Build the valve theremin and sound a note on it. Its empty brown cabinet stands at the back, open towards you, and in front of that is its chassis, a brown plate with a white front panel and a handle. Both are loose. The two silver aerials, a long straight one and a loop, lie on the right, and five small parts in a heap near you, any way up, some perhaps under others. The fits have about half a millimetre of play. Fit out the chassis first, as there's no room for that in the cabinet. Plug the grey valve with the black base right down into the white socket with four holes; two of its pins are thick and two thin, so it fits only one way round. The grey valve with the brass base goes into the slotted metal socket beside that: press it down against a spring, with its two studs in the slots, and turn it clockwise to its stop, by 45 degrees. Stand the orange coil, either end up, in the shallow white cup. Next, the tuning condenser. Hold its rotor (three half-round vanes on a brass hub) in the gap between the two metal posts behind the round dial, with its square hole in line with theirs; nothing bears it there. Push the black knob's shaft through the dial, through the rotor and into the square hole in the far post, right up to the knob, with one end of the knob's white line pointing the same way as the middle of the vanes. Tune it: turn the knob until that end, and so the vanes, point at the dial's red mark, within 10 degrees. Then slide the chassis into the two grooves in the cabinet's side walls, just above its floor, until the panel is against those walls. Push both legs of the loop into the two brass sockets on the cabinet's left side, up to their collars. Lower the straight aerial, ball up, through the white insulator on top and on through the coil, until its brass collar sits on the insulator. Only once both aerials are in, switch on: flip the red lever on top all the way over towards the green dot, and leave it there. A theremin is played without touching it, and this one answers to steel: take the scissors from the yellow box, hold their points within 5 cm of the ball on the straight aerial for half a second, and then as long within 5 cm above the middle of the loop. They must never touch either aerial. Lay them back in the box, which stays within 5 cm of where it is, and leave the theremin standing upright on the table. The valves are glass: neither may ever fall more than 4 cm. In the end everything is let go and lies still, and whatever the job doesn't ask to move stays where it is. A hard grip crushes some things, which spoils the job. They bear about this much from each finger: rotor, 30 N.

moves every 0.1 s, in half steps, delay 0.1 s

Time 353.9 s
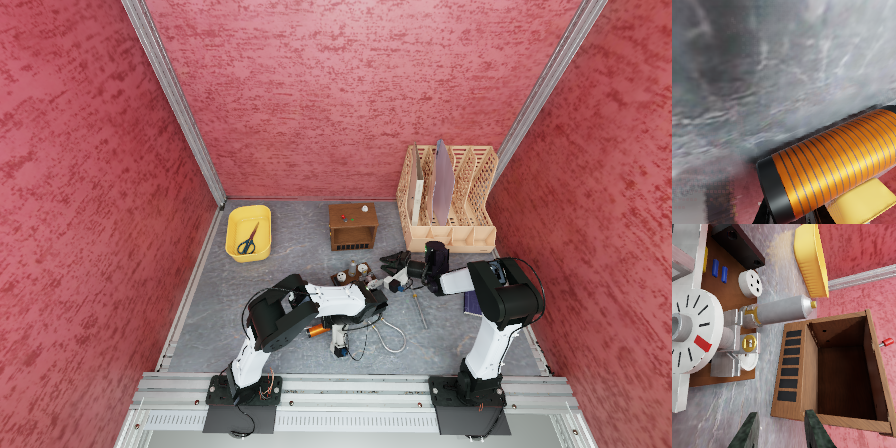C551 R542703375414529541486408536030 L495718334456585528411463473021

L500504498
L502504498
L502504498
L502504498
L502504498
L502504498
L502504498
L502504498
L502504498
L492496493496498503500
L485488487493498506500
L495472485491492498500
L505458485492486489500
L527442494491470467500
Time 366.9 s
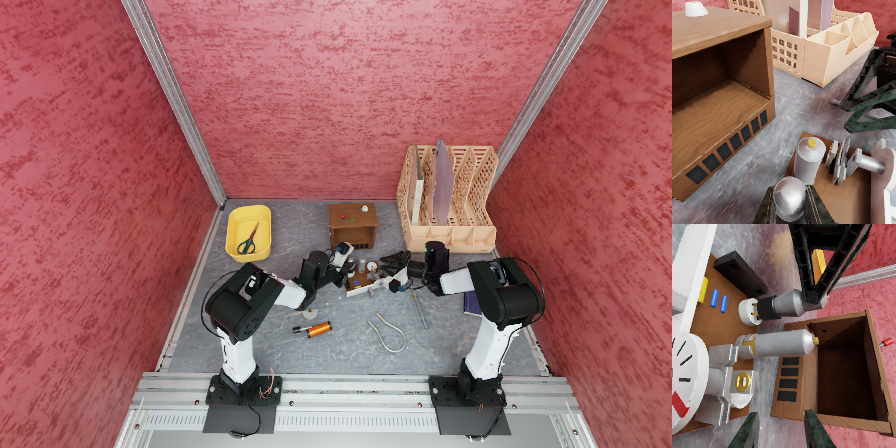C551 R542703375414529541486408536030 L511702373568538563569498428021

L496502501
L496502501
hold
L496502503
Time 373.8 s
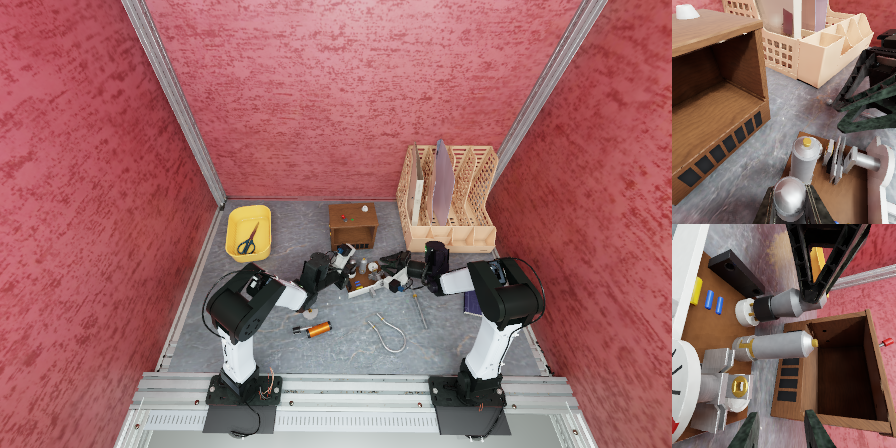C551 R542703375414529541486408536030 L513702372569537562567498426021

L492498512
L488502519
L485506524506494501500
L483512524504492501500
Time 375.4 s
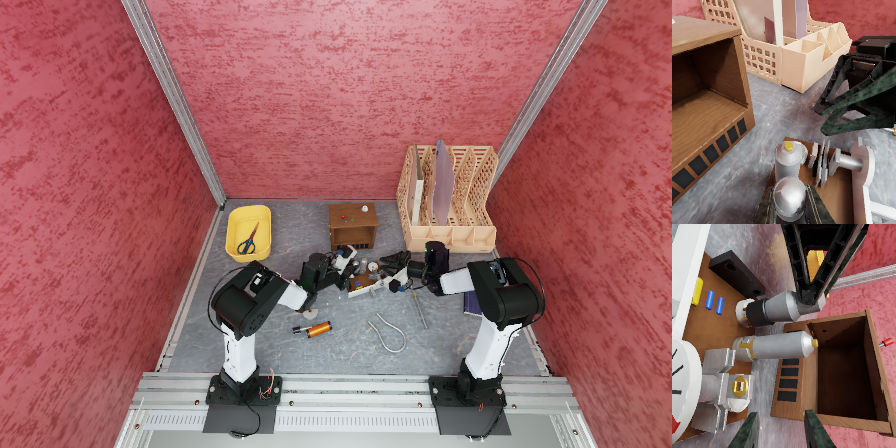C551 R542703375414529541486408536030 L515702371575533557561496421021

L482522512498492509500
L482522512496492509500
L484522510496492509500
L486520509495492507500
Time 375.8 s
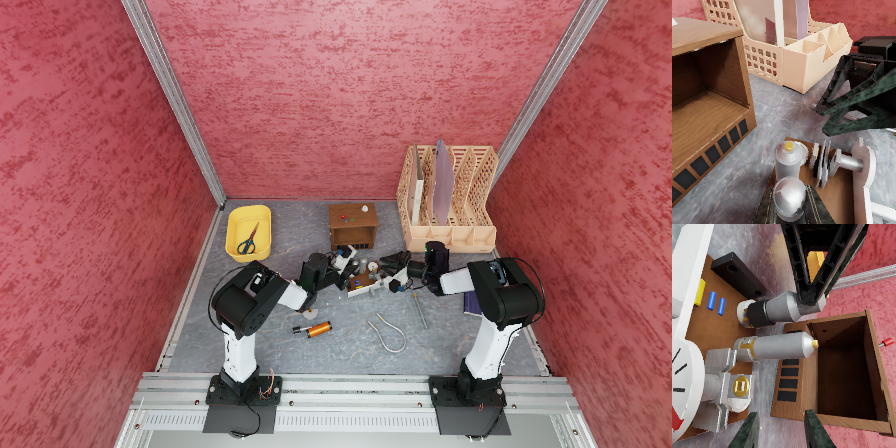C551 R542703375414529541486408536030 L515702371575533557561497421021

L485520507495492507500
L487518505495492507500
L487518505495494507500
L487518505495494507500
L489518504495494505500
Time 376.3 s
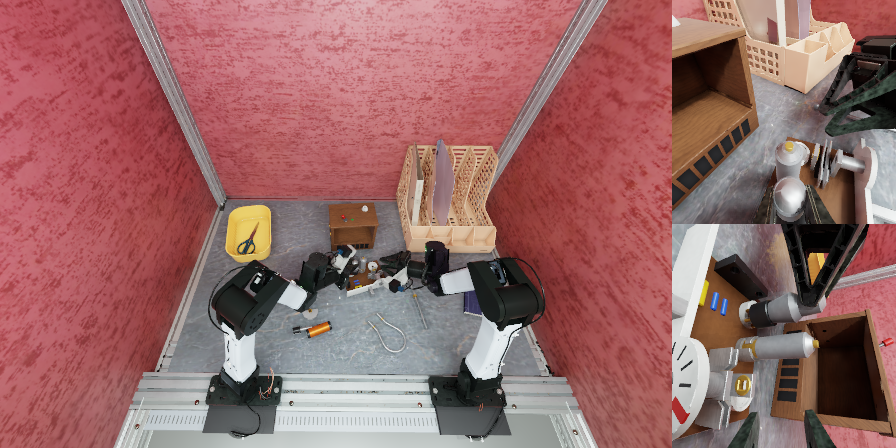C551 R542703375414529541486408536030 L515702372575533558562497421021

L488518502495494505500
L490518502495494505500
L490518502495494505500
L490518502495494505500
L490518502495494505500
L490518502495494505500
L490518502495494505500
L490516500495496505500
L492516500495496505500
L494508499495498503500
L496498499496498503500
L498490500498498502500
L498480500500498500500
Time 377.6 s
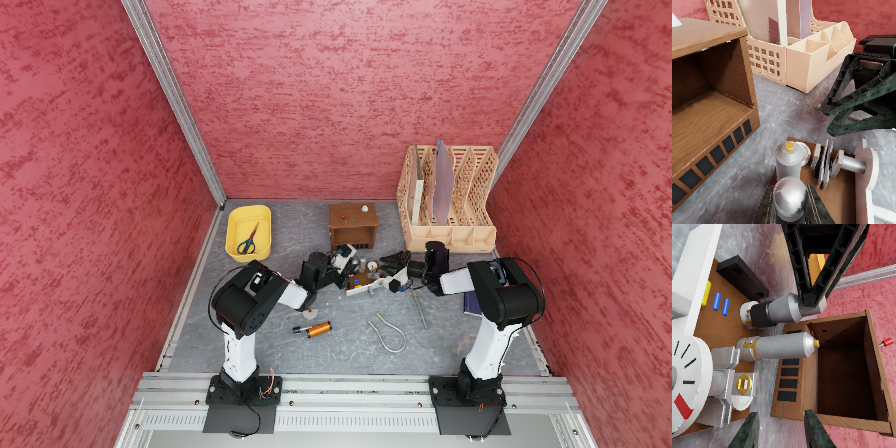C551 R542703375414529541486408536030 L515702372574533558562498422021

L498478500
L498474500504500497500
L500474500
L500474500
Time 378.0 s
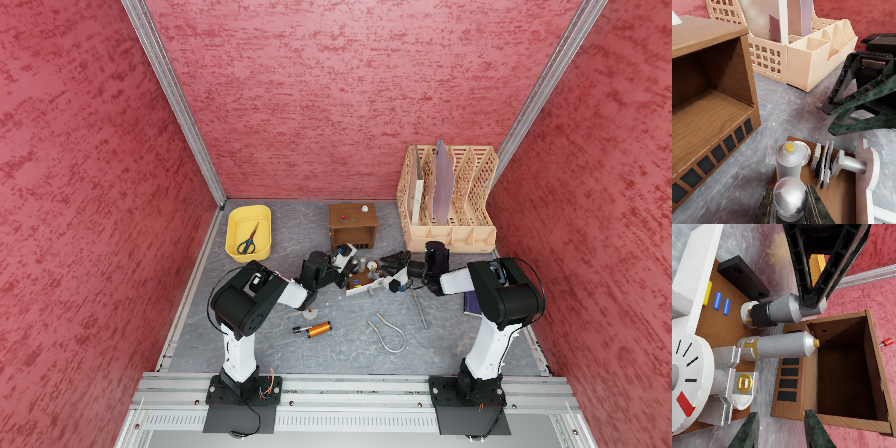C551 R542703375414529541486408536030 L514702372574534558562498422021

L502474500
L502474500
L502474498
L502474500
L502476498
L505478497
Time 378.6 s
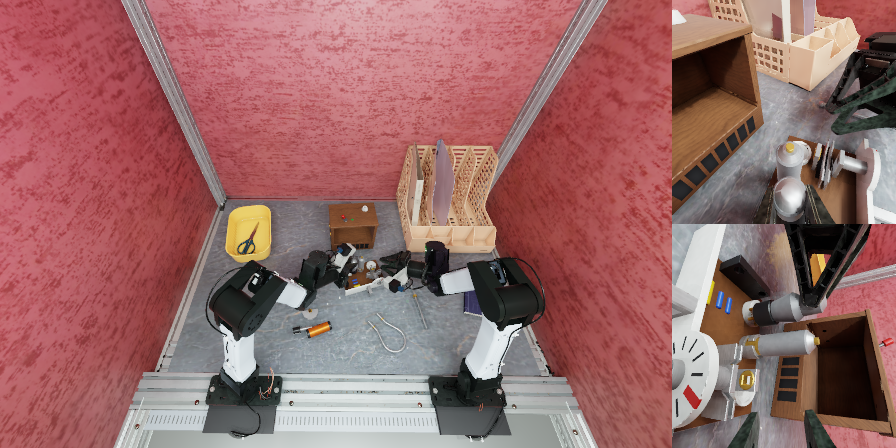C551 R542703375414529541486408536030 L513702373573535559563498423021

L509478494503504495500
L516478488503506493500
L518480488503508493500
L518480488505508493500
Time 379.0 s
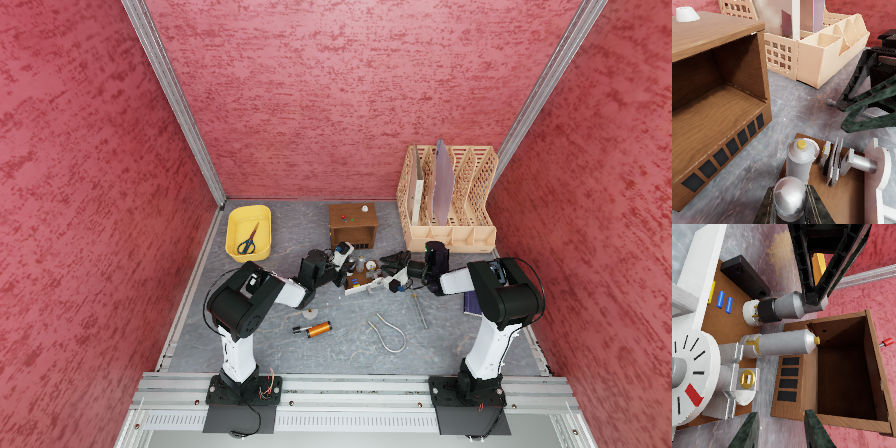C551 R542703375414529541486408536030 L512702374571537561566499424021

L518480490505508493500
L515480493505506493500
L513482493503506493500
L512484491503508495500
L511484494503508495500
L508482498503506495500
L503482504503504495500
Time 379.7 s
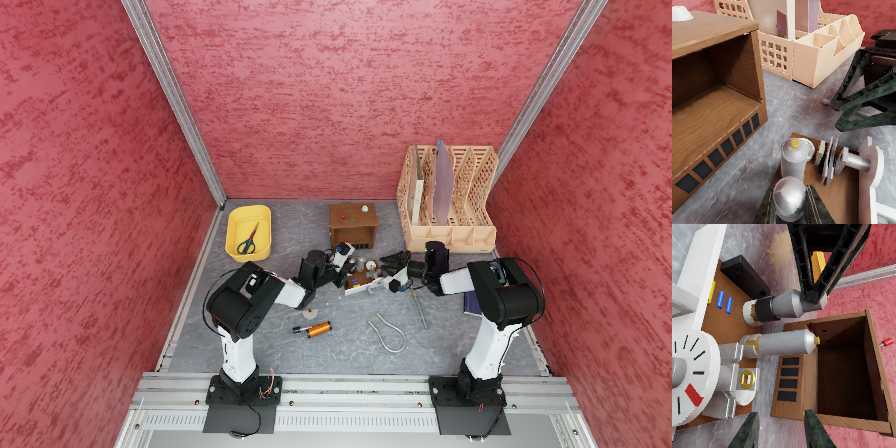C551 R542703375414529541486408536030 L512702373572537559564498423021

L500480508505502495500
L496482511505500495500
L498484509505500495500
L496486509
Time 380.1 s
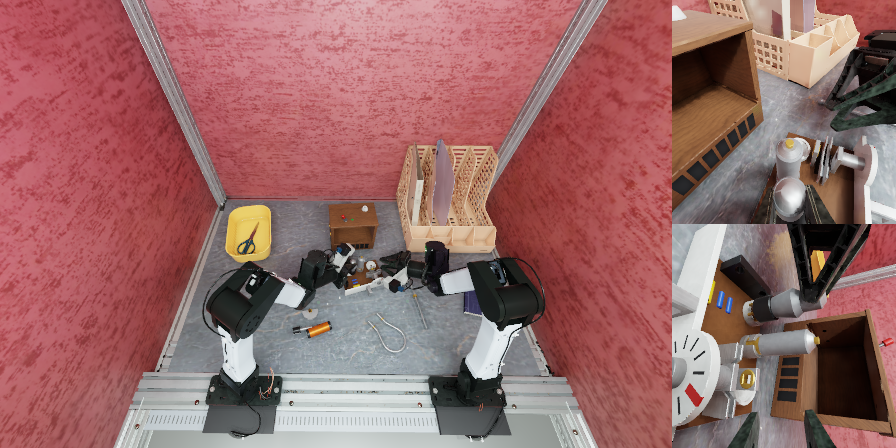C551 R542703375414529541486408536030 L513702372573537557563497422021

L496490509
L496490511504500497500
L496488511
L497488513
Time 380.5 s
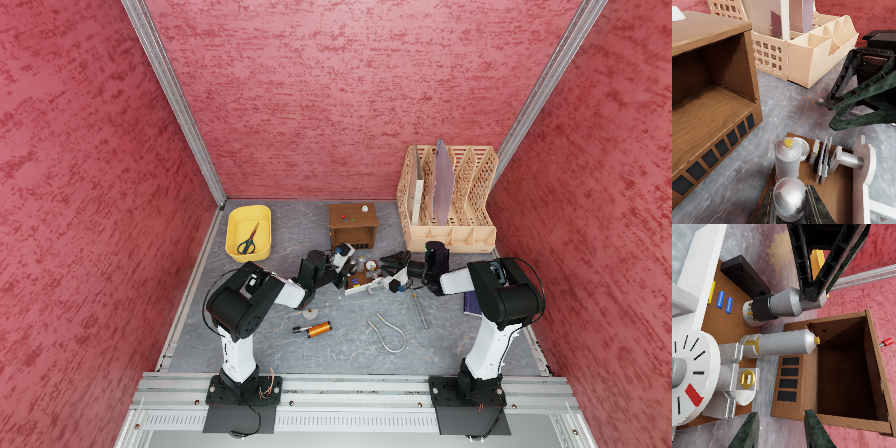C551 R542703375414529541486408536030 L513702372574536557562497422021

L497488513
L495490513
L495490513
L497490513
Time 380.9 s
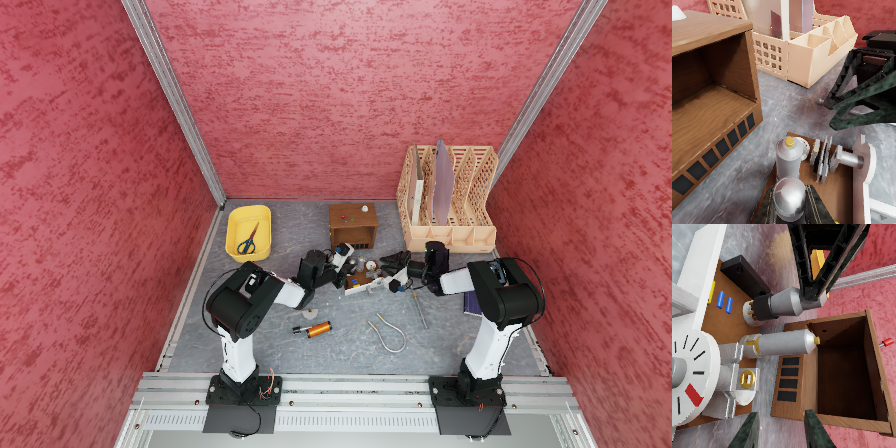C551 R542703375414529541486408536030 L512702372574536557562497422021

L500490510
L502490510
L502490510
L502490510
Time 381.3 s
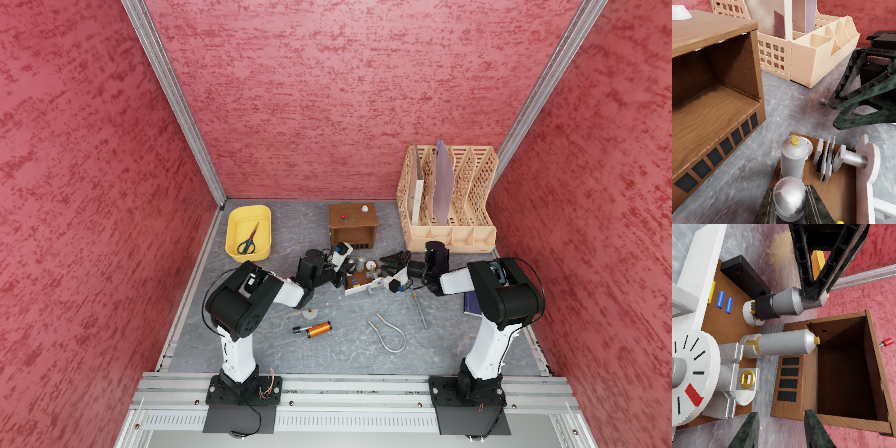C551 R542703375414529541486408536030 L512702373574536557562497422021

L502492508
L501496504
hold
hold
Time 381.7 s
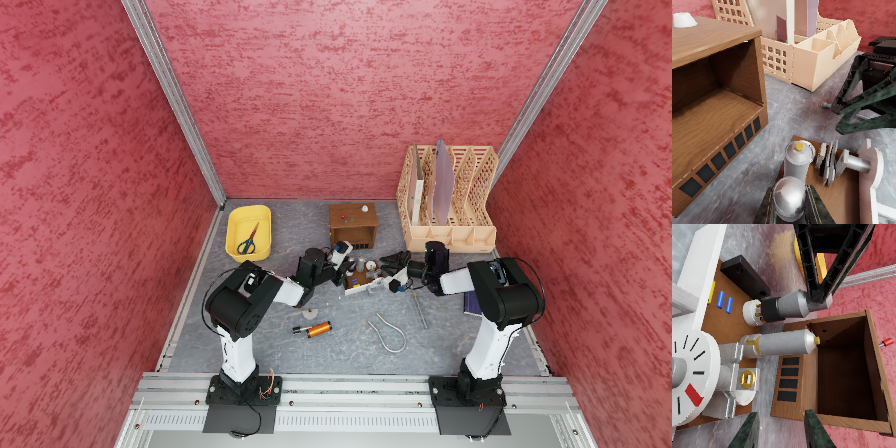C551 R542703375414529541486408536030 L512701374574535558563497422021

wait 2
L502500500
L504498499
L504498499
L506496499
L507494496502500500500
L507494496
L505498497
L504500497
L504502497
L504504497
L503506495
L501508496
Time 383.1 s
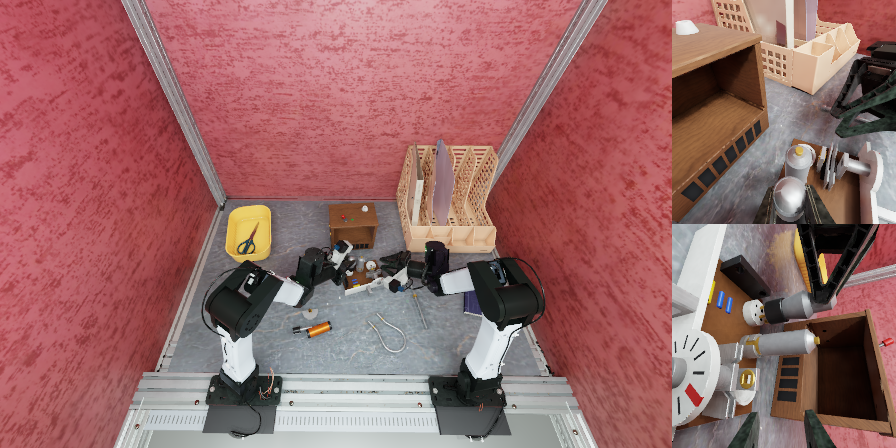C551 R542703375414529541486408536030 L512700374574534558562498422021

L500508498
L500510498
L498510498
L498510498
L500510498
L498510498
L498510498
L498510498
L498510498
L498508498
L498508498
L498508498
L498508498
L500506498
L500504498
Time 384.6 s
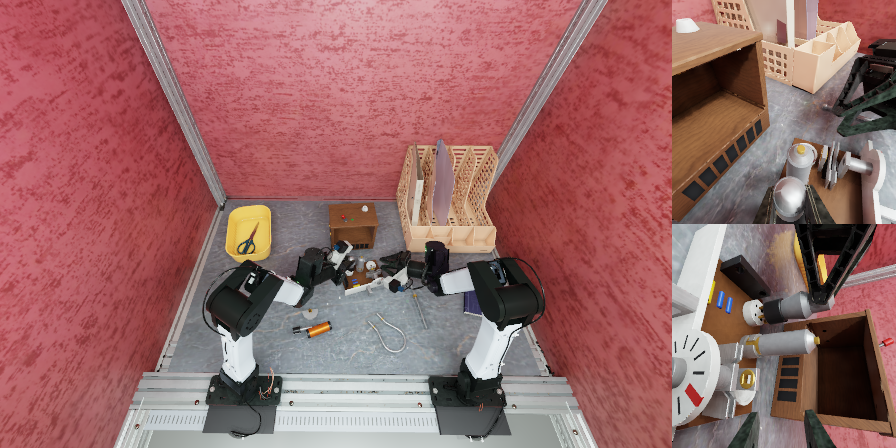C551 R542703375414529541486408536030 L512701374574534558562498422021

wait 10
L500504498498500502500
L501502496
L503500495
L505496495
L505494497500500500500
L505496495
L505496495
L505498495
L503500495
L503500495
L504498497
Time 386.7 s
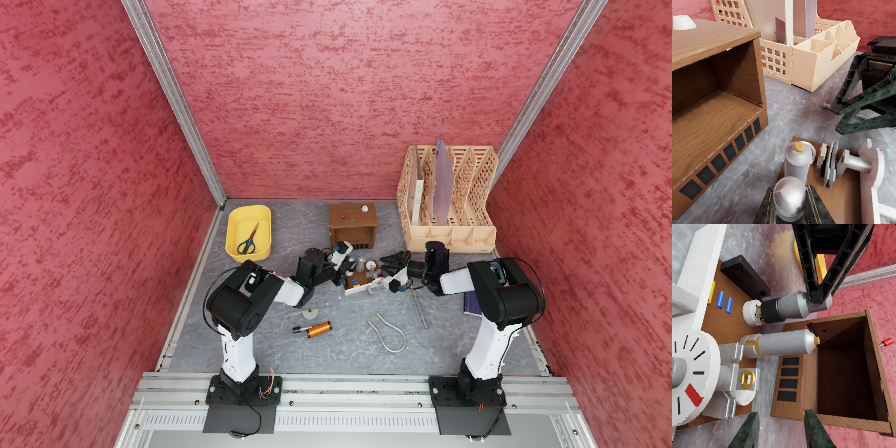C551 R542703375414529541486408536030 L512701374574534558562498422021

L502498500
hold
L500498502
hold
L498500502
L497500505
L495500505
L495500505498498500500
L497500505
L498500502
L496500503
L496500503
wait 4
L499498504
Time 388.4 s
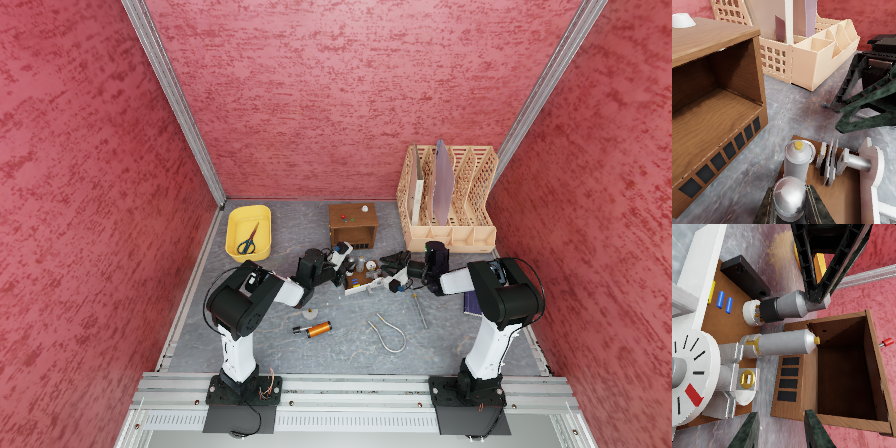C551 R542703375414529541486408536030 L512701374574535558562498422021

L501496504
L500494502
L502494502
L503494504
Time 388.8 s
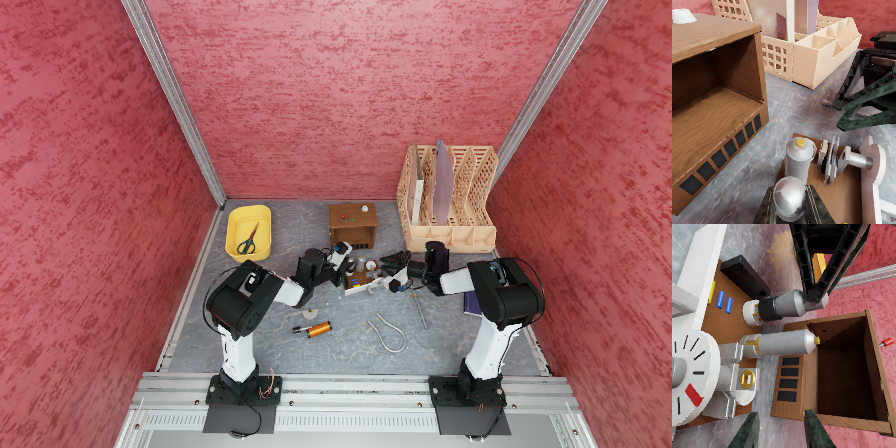C551 R542703375414529541486408536030 L511702374574535558562498422021

L503494504
L502494502
L500496502
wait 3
L500498500500498500500
L502496500
L504494499
L507492496
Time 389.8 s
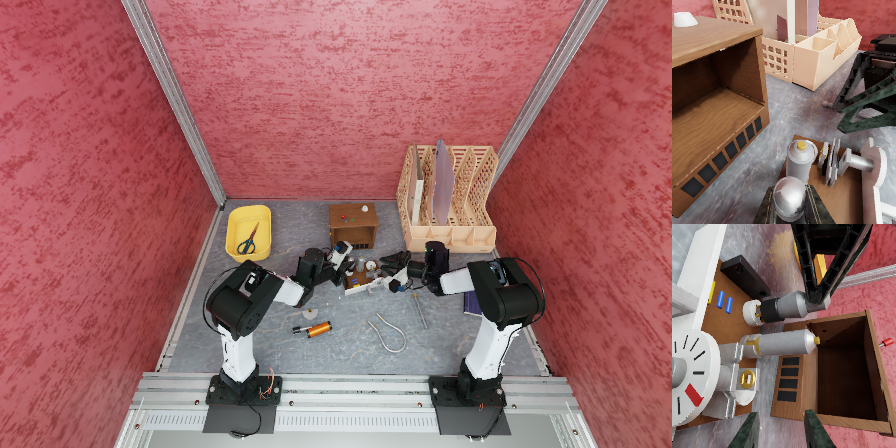C551 R542703375414529541486408536030 L511701374573535558563498422021

L509488496502498498500
L507490496
L509492494
L509494492
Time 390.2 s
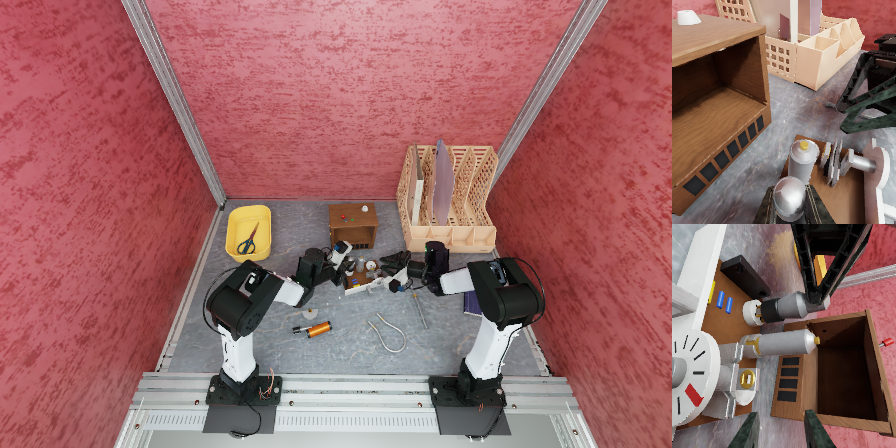C551 R542703375414529541486408536030 L511702374573535559564498423021

L507496492502500500500
L505496495
L505496495
L503496495
L503496495
L502496498
L502496498
L500496498
L498496500
L498496500
L496496501
L496496501
L496496501
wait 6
L500498498
L501498496498502500500
L503492495
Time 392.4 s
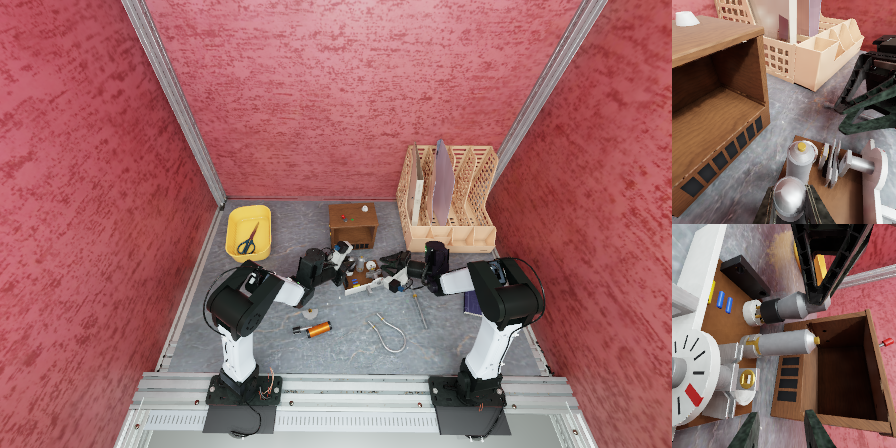C551 R542703375414529541486408536030 L512701374573535559563498423021

L505486493500504498500
L505480495
L507478494500504498500
L507482496
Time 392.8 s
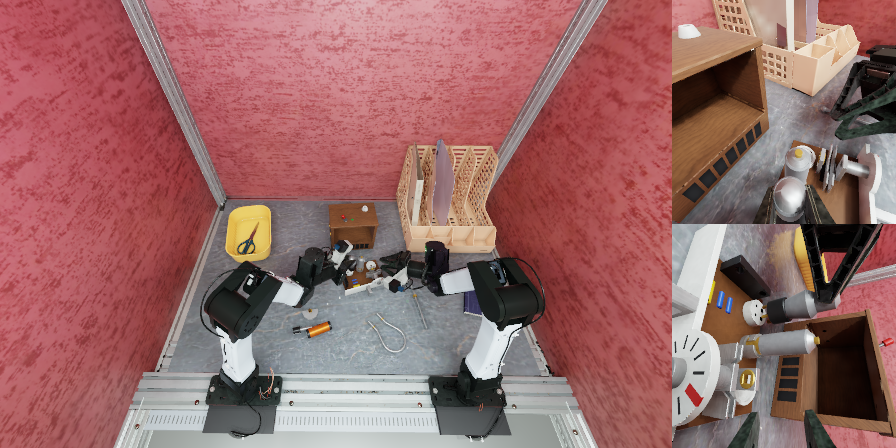C551 R542703375414529541486408536030 L512699374574533559563498422021

L508486498500502498500
L506494499
L506496499
L506496499
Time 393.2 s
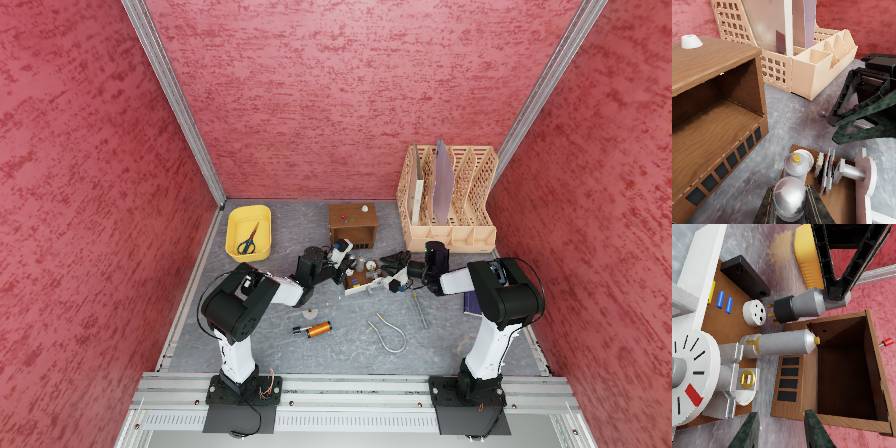C551 R542703375414529541486408536030 L512697374574532558562498422021

L506496499
L506496499
L506496499
L506496499
L504496501
L504496501
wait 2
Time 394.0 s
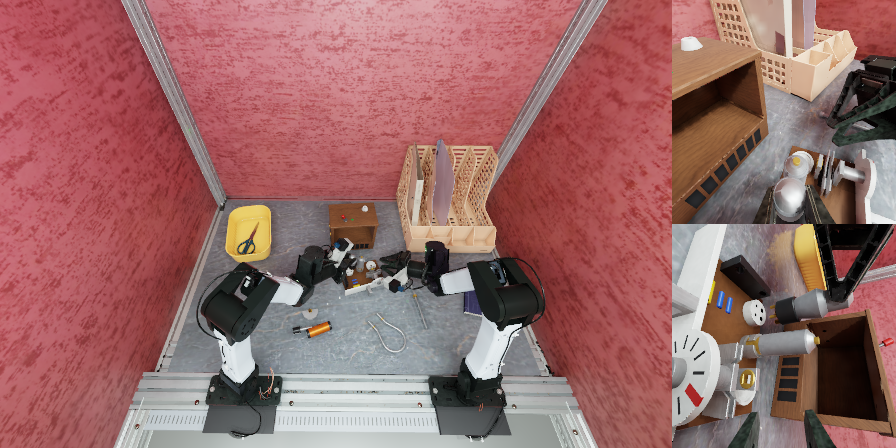C551 R542703375414529541486408536030 L512697374575532558562498422021

hold
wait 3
L500504500498500502500
L498508498
L496512501499502504500
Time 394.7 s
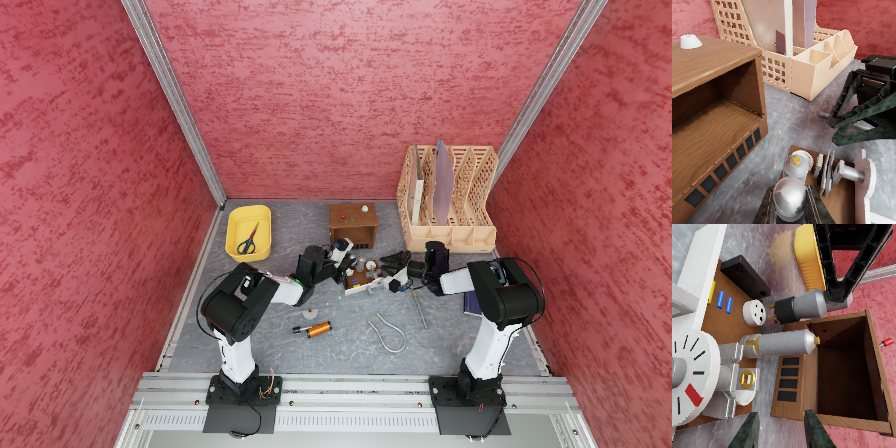C551 R542703375414529541486408536030 L512697374574533558562497422021

L492516502497500507500
L491518504497500507500
L491518504498500509500
L491516506499500506500
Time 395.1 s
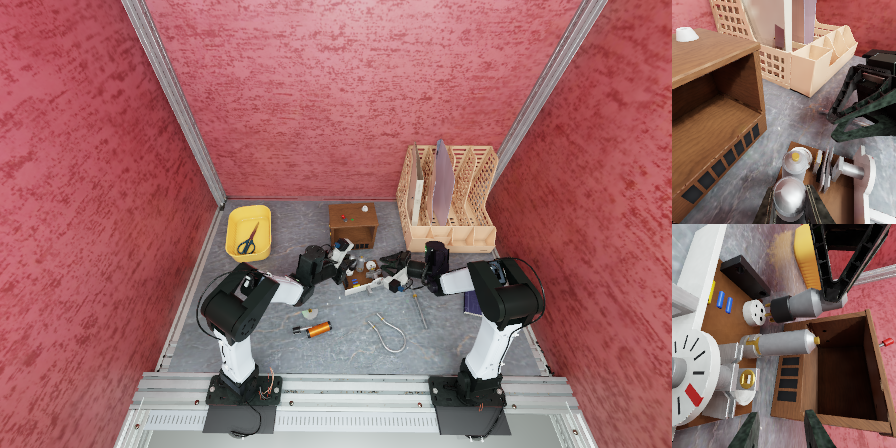C551 R542703375414529541486408536030 L512698374574535557562496422021

L489514506
L491512506
L491512506
L493512504
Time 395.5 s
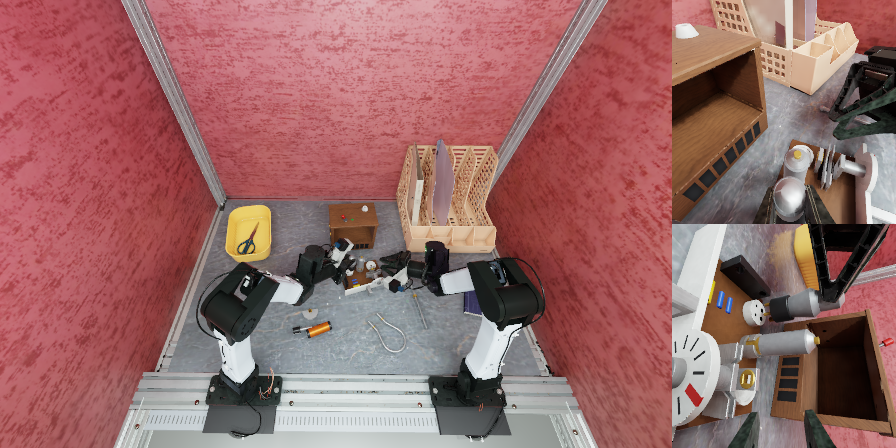C551 R542703375414529541486408536030 L512698374574536557562497422021

L493512504
L493512504
L493512504
L496512501
L498512500
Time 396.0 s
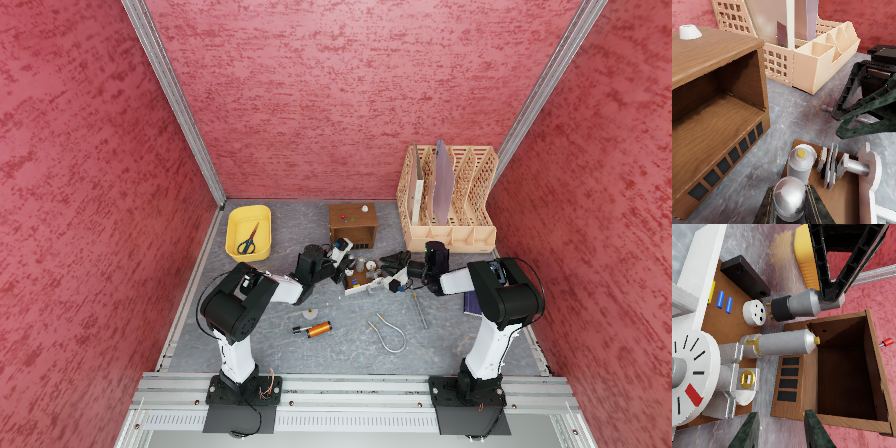C551 R542703375414529541486408536030 L511698375574536558562498422021

L500510500
L500510498
L500510500
L500510500
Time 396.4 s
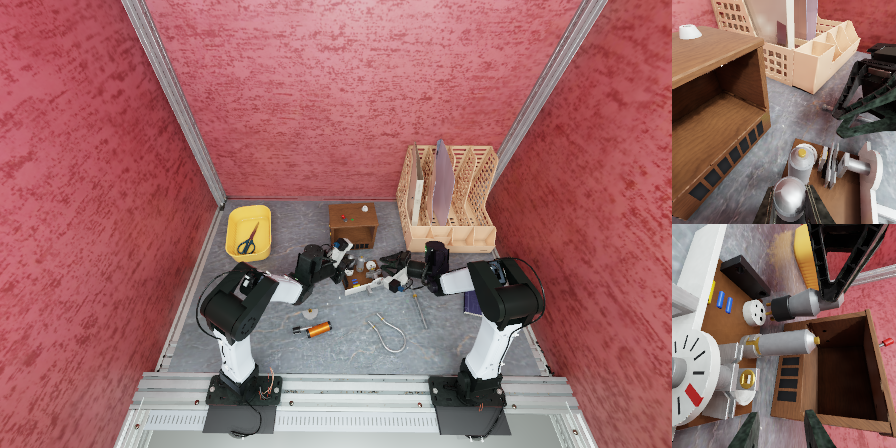C551 R542703375414529541486408536030 L511698375574536557562498422021

L500506500
hold
hold
hold
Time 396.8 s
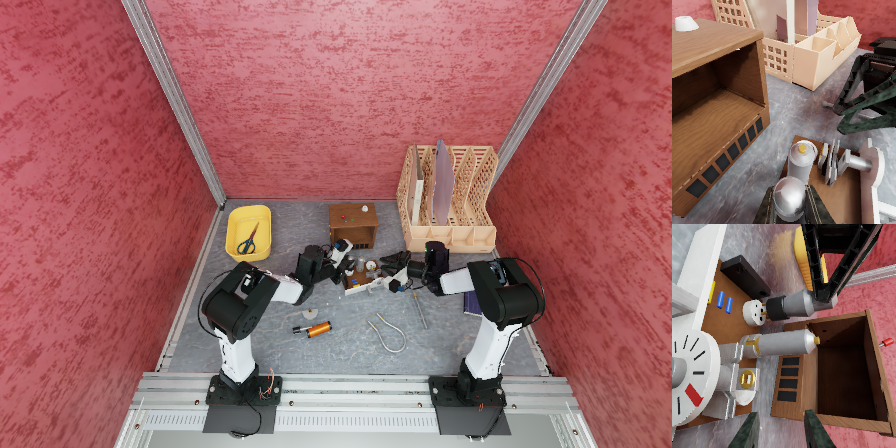C551 R542703375414529541486408536030 L511700375573537557562498422021

L498496502502496500500
L497496507502494500500
L497498507502492500500
L499500504502490500500
L502504502502492498500
L502508500502492498500
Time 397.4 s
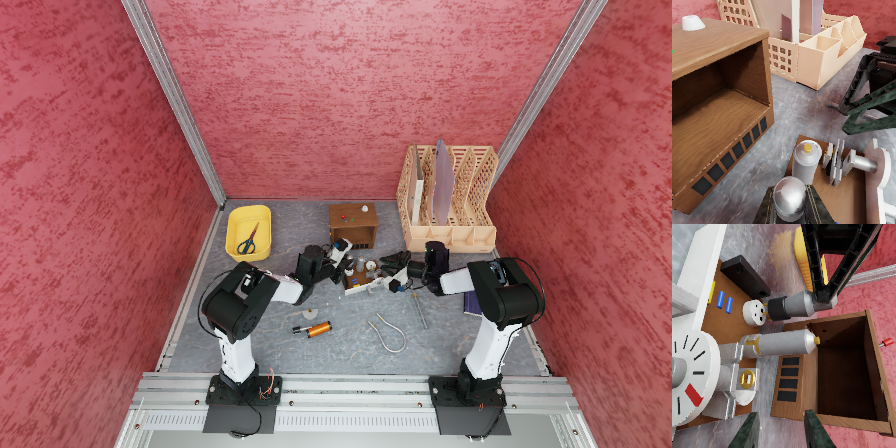C551 R542703375414529541486408536030 L510700375572537559564499423021

L505512493
L506514489
L502514489498496500500
L500514490
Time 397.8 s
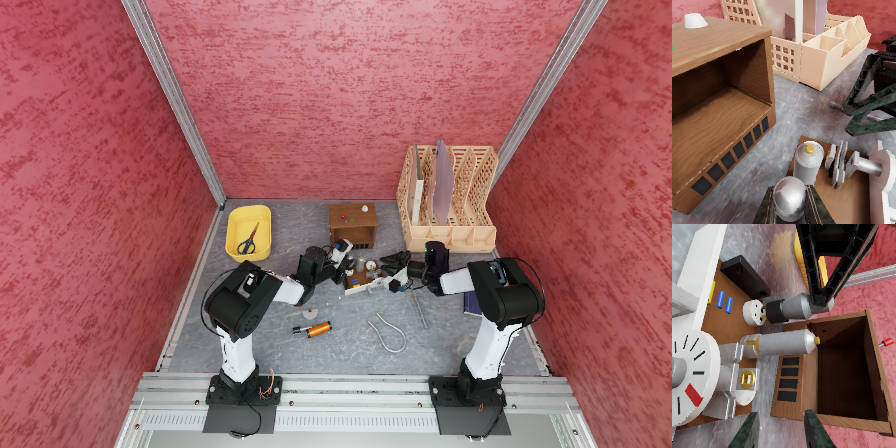C551 R542703375414529541486408536030 L511701375571537560565499424021

L498512490
L498512490
L498512490
L498510490
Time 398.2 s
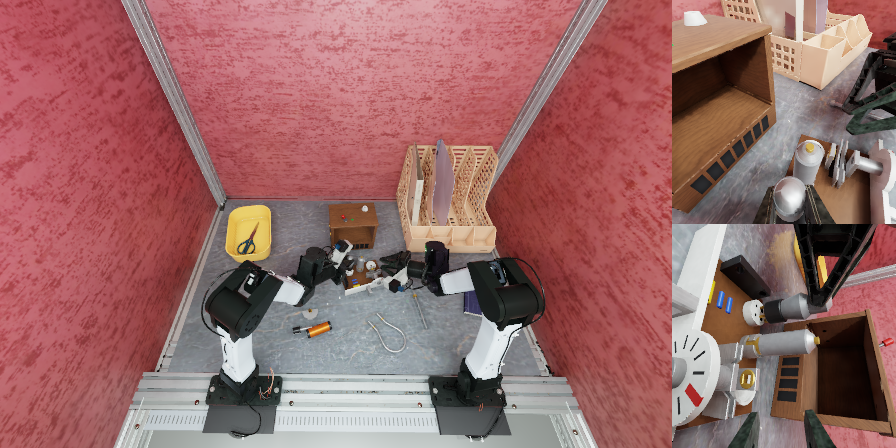C551 R542703375414529541486408536030 L511701375570537561565499424021

L498512492
L496512493
L497508495
L498504498
L498502500
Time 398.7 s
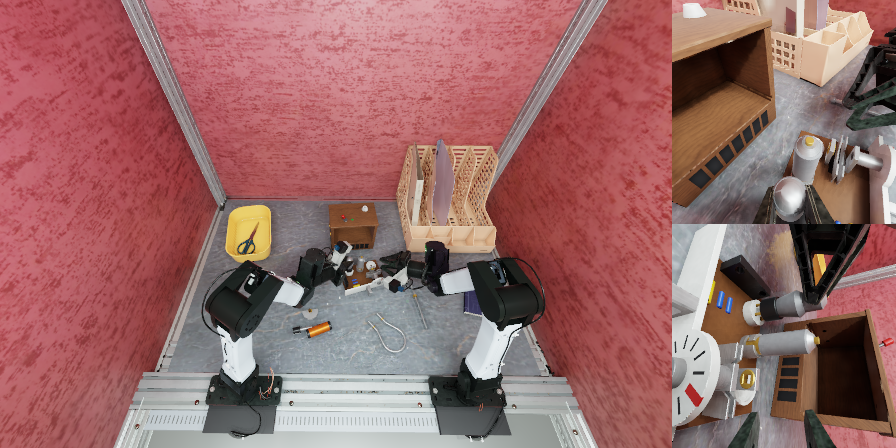C551 R542703375414529541486408536030 L510702375570538561566499425021

L496502501
L496502501
L494502501
L496502501
L496504501
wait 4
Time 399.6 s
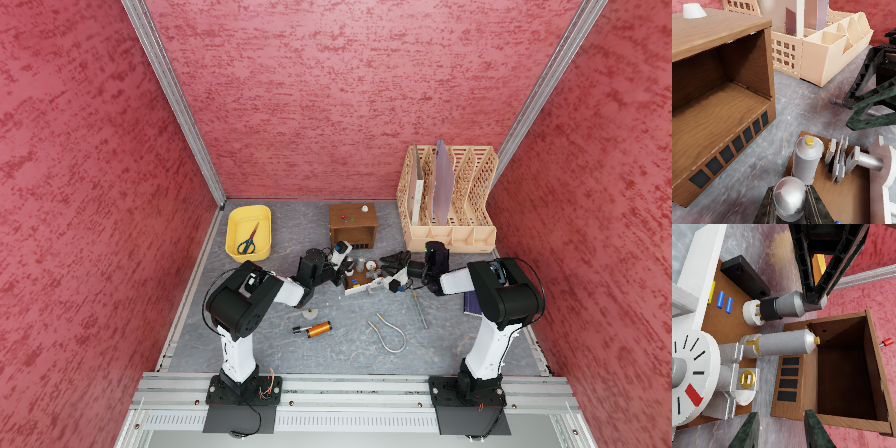C551 R542703375414529541486408536030 L510702375570537561566499425021

hold
L500500500500498498500
L500498502
L500502502
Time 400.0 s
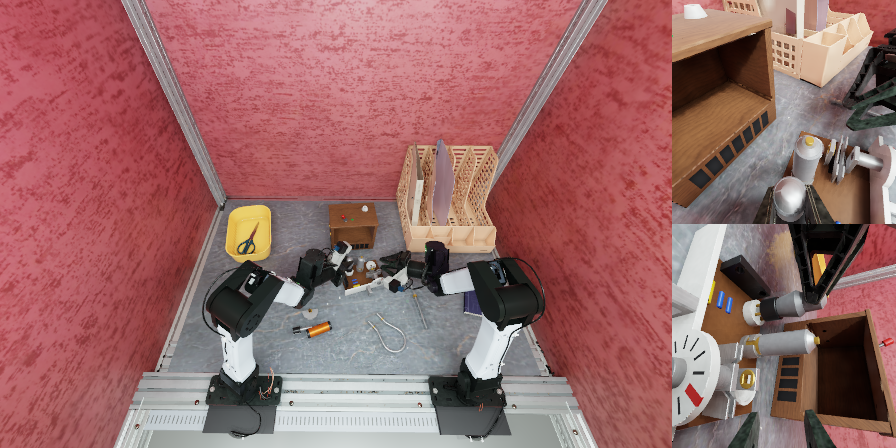C551 R542703375414529541486408536030 L510702375570537561566499425021

L502508502
L502512500
L504516497
L504510497
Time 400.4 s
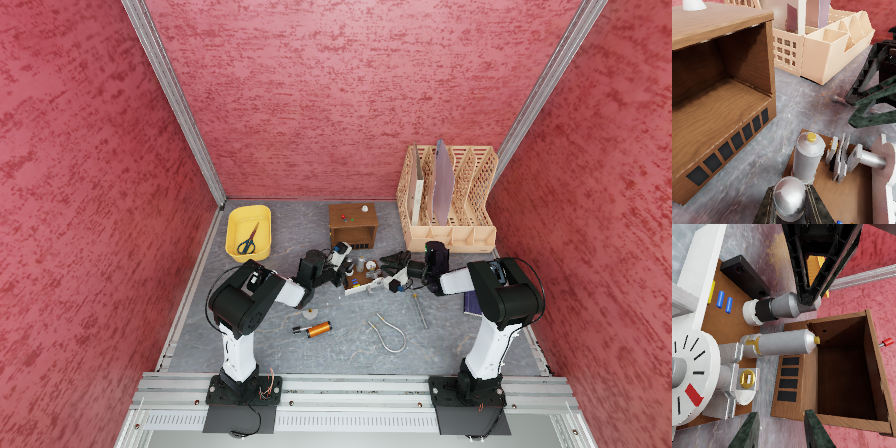C551 R542703375414529541486408536030 L510704375570537561566498425021

L502508500
L502508500
L502508500
L502508498
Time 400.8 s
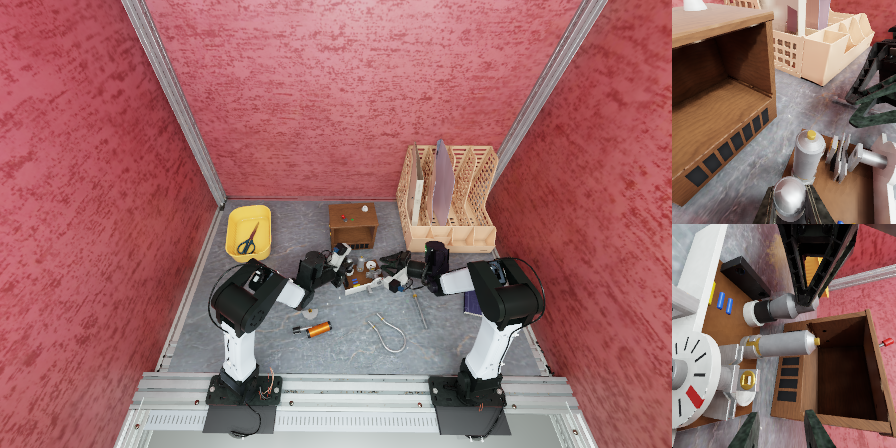C551 R542703375414529541486408536030 L510704375570536562566498425021

L502508498
L502508498
L502508498
L500508498
L500508498
L500508498
L500508498
L500508498
L500508498
L500506498
L500504498
L502498500500500500500
L502500498500500500514
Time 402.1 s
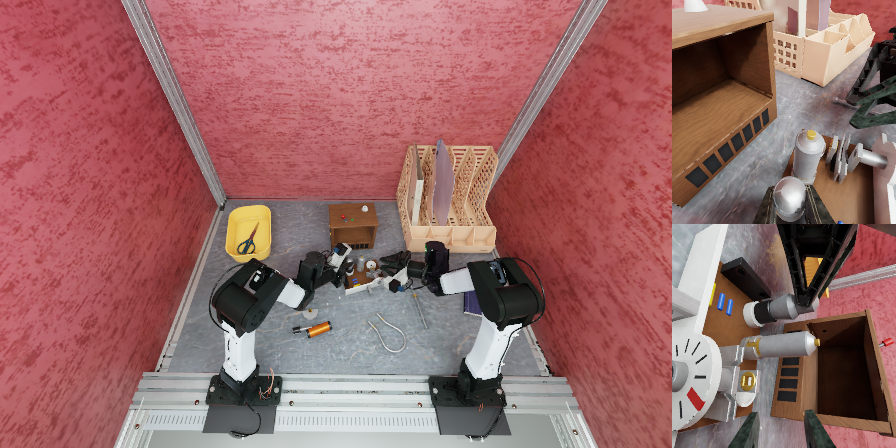C551 R542703375414529541486408536030 L510704375570535562567499425021

L502500500500500500509
L500498500500502500505
L500486502
L500480502505502497500
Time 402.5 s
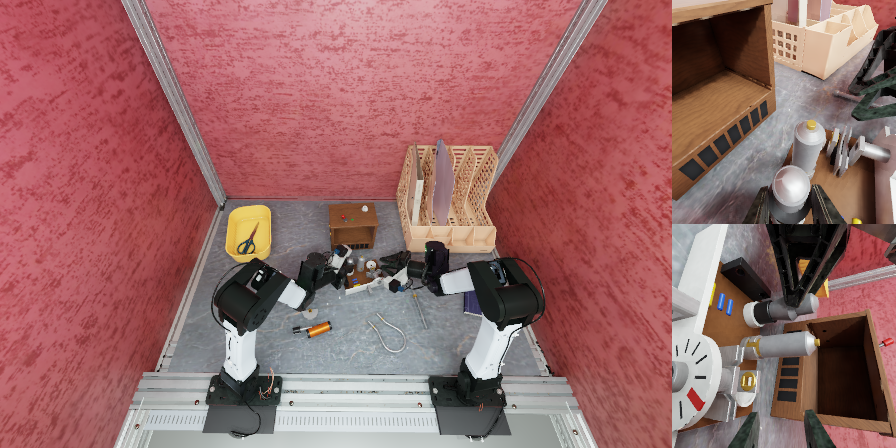C551 R542703375414529541486408536030 L510707374569538562567498426030

L501478504505502497500
L501478504505502497500
L501480504505502497500
L502480502505502497500
L499484494502504498500
L495490487498504500500
L472496475487496507500
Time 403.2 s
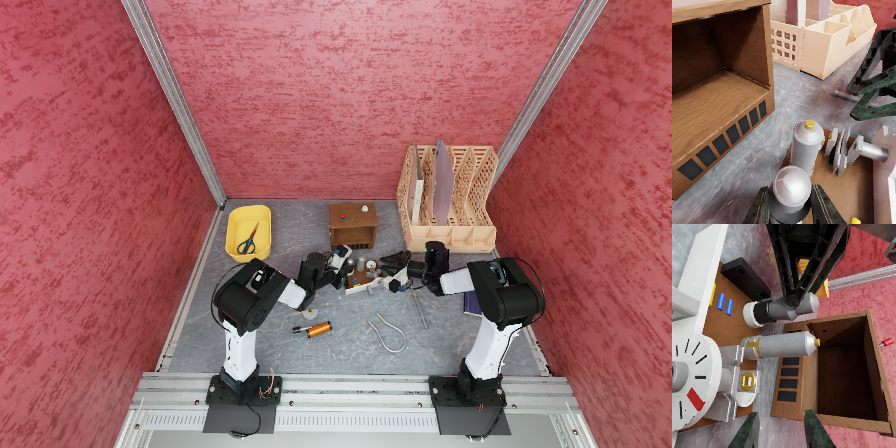C551 R542703375414529541486408536030 L510707374570538561566498425030

L448508466478490511500
L416520452461472518534
L394534444448454523534
L388544425434440528519
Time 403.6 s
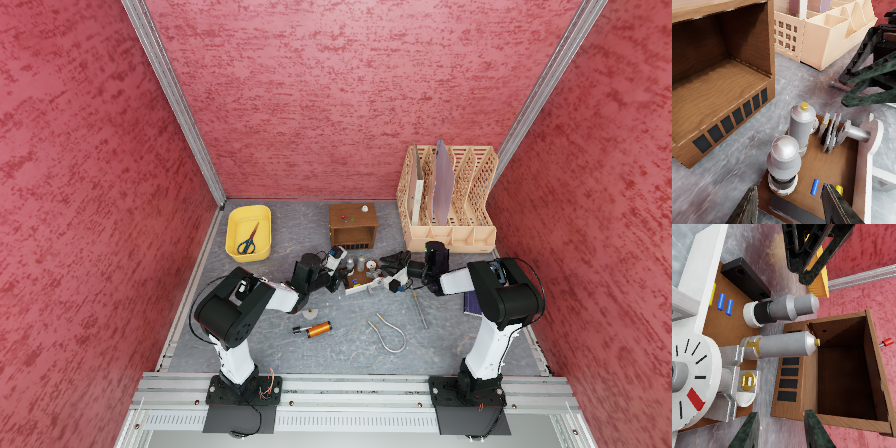C551 R542703375414529541486408536030 L504704368565546560570494429054

L387550409427432532500
L396556393421428533500
L402556384418426536500
L409546388416424536500
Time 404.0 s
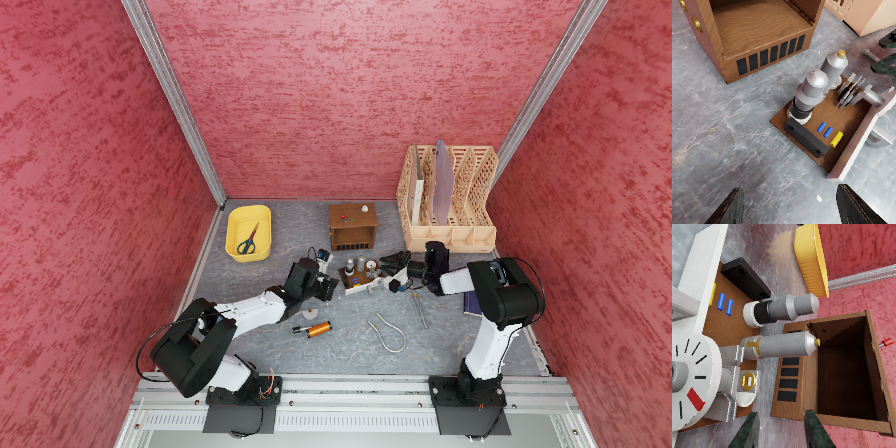C551 R542703375414529541486408536030 L492704355543569558588484454063

L415528395419424535500
L421518404423426532500
L426516407425430534500
L435520426435438532500
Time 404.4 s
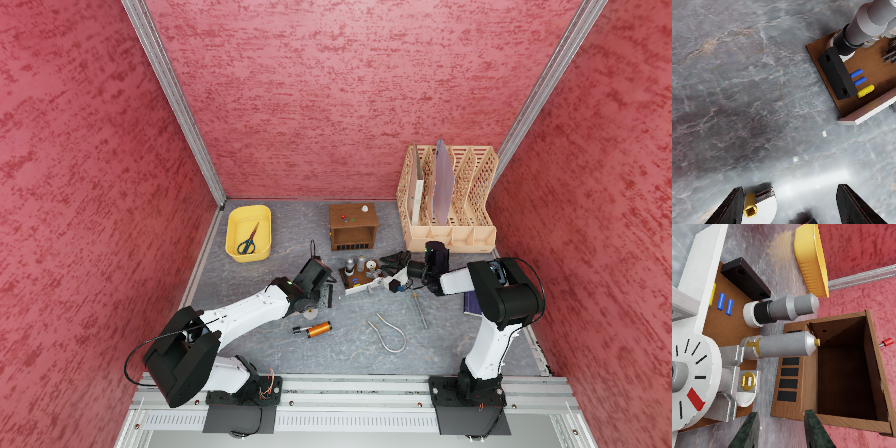C551 R542703375414529541486408536030 L486704342519590539598484490063

L447524442443448530500
L456522456458462525500
L467516470470472521500
L475510479481484514500
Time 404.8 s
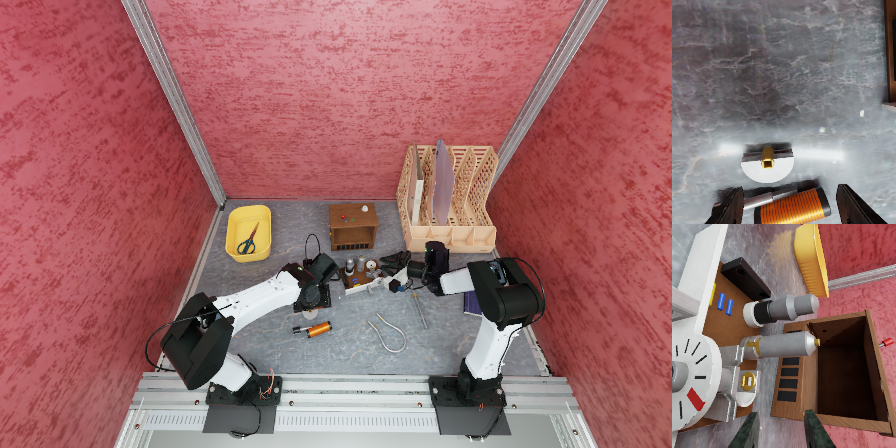C551 R542703375414529541486408536030 L482705336503598519599494514063

L481506486486490511500
L481504490490492510500
L484504491492494510500
L484504493494494509500
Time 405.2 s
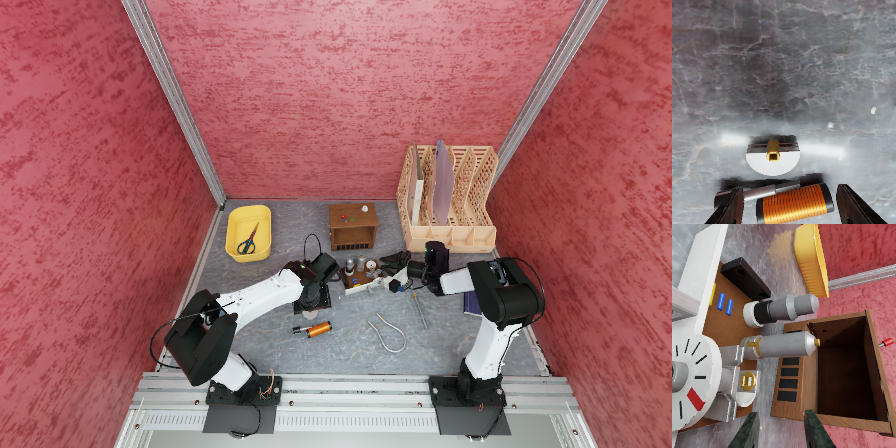C551 R542703375414529541486408536030 L482705335501599515598496518063

L484504493494496509500
L487504495493496508500
L489502498497498507500
L492500500
